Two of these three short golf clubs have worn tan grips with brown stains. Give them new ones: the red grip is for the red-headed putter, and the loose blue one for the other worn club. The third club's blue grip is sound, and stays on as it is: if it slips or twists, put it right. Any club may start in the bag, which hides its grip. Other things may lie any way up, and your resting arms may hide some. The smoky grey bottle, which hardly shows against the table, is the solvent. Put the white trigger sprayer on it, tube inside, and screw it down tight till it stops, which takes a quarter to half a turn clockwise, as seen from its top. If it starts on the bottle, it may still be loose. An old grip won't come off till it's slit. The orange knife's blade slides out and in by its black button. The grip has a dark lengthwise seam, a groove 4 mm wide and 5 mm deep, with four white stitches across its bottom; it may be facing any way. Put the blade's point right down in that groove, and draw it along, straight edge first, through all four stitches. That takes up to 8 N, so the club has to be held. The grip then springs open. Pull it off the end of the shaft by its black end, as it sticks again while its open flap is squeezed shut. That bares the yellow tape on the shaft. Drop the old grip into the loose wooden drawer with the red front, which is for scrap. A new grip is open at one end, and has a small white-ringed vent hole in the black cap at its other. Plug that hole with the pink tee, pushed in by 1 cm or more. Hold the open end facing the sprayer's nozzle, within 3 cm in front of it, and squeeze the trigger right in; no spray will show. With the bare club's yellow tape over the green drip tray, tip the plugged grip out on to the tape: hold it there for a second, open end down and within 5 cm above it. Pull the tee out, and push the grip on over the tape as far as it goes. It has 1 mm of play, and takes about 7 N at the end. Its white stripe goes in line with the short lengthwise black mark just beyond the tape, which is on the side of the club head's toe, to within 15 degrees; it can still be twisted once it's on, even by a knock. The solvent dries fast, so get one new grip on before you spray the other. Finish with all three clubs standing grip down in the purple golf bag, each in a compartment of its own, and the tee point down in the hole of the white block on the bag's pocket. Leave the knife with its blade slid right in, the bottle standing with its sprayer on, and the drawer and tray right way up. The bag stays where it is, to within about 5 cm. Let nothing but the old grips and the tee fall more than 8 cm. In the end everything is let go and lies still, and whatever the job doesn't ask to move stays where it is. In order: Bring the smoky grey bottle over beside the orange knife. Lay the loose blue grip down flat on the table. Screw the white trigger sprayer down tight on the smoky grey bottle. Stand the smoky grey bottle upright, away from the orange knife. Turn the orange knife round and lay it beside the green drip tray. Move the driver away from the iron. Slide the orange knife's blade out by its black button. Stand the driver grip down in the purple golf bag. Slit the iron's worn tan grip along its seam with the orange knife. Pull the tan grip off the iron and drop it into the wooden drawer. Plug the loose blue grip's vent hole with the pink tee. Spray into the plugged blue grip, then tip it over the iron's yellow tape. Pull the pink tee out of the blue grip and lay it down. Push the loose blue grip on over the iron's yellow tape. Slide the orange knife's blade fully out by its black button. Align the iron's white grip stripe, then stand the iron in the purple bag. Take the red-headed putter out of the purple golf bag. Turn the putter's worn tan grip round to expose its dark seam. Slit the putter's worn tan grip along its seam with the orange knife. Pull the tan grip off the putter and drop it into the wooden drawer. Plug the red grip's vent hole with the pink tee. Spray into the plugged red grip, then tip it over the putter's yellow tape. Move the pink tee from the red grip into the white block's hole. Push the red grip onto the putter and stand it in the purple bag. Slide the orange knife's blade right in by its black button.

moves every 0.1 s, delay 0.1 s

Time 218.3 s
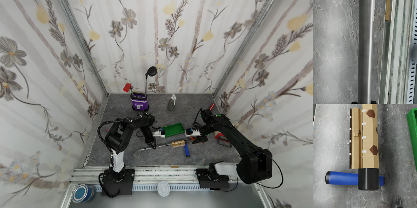C551 R560689329453588491486502599054 L499707320541571442506435424011

R500489503504501500500
R500489503504501500500
R500489504504501500500
R500489504504501500500
R500489504504501500500
R500490503504501500500
R500490503504501500500
R500490503504501501500
R500490503504500501500
R500490503504500501500
R500490503504501501500
R500490503504501501500
R494502503504501501500
R490512503504501501500
R487519502503501501500
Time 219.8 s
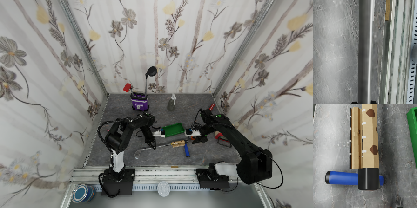C551 R559691328453588490485503599054 L499707320541571442506435424011

R490513506504502501500
R490509510505502502500
R491508510505502501500
R491510508504502501500
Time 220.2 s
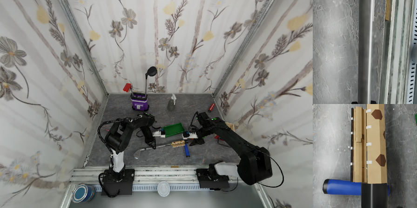C551 R556696327453588490485503599054 L499707320541571442506435424011

R492508507504502501500
R493506508504502501500
R494505508504502501500
R494505507503502501500
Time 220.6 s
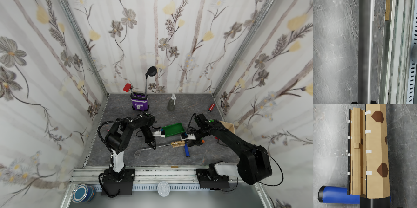C551 R554700327453588491485502599054 L499707320541571442506435424011

R494505506503502501500
R495504506503501501500
R496501507503501501500
R497499507503501500500
